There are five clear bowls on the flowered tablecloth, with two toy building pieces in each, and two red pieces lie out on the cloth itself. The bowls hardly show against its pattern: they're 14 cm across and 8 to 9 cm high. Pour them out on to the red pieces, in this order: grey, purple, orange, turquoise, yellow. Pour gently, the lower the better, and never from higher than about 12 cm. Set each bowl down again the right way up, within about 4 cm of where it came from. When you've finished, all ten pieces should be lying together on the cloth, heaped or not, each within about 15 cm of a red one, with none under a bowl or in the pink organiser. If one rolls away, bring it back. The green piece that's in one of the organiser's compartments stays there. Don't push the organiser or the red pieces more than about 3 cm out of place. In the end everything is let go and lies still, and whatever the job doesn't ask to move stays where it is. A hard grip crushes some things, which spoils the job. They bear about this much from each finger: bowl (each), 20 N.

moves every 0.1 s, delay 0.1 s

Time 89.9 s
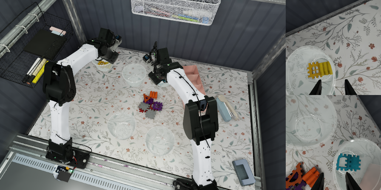C558 R517686398480582553573476564035 L458685432508581558584526452035

R500532512
R502531512
R502525512
R502523509
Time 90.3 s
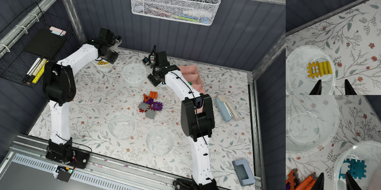C558 R517695401480582553573476564035 L458685431508581558583526452035

R501515505
R500508503
R501505503
R501506501
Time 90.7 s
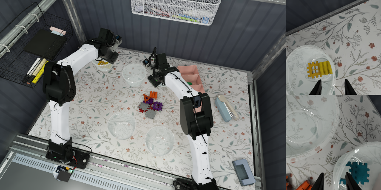C558 R517698403480582553573476564035 L458685431508581558583526452035

R501507501
R501507500
R501506500
R501505500
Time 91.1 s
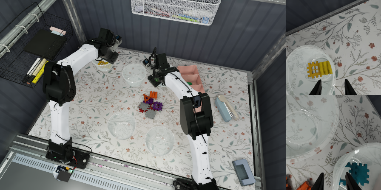C558 R517699403480582554573476564035 L458685431508581558583526452035

R501503500500500499472
R500501500500500499472
R500500500500500500487
hold
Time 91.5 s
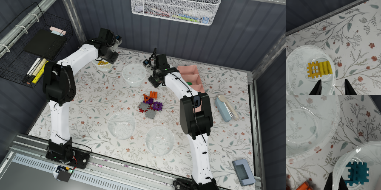C558 R517700403480582553573476564009 L458685431508581558583526452035

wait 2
R500493499
R500487498
R500477498
R500466498
R499454499
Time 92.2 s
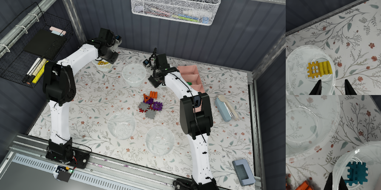C558 R518699402480583552573477565009 L458685431508581558583526452035

R499447500
R500458499
R500472496
R501485494
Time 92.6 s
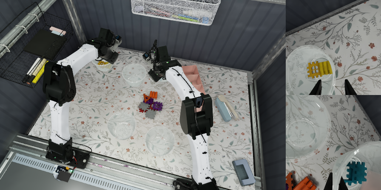C558 R517689404480582554573476564008 L458685431508581558583526452035

R500487495
R500484498
R499483499
R499483501
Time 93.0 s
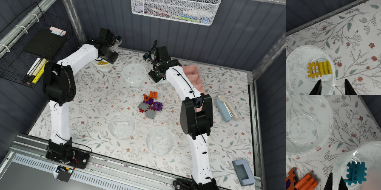C558 R518689402480584551573477565008 L458685431508581558583526452035

R499483502503500501500
R500486501503500500500
R500489500
R501492500
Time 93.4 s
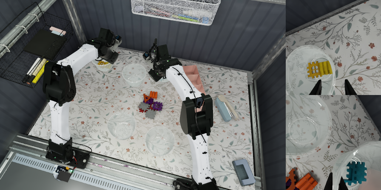C558 R518687403480583552573477565008 L458685431508581558583526452035

R501493500
R501496500
hold
hold
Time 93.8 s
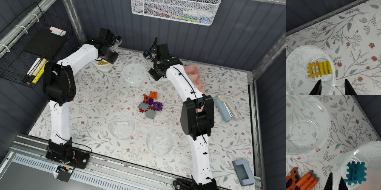C558 R518685403480582553573476564008 L458685431508581558583526452035

R501502500
R501502500
R501502500
R500502500
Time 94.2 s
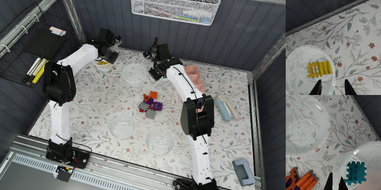C558 R518685403480582553573476564008 L458685431508581558583526452035

R500502500
R500502500
R500502500
R500502500
R497496491497501508500
R495490482494502516500
R490483474492503523500
R488474472492504528500
R484472470492504530500
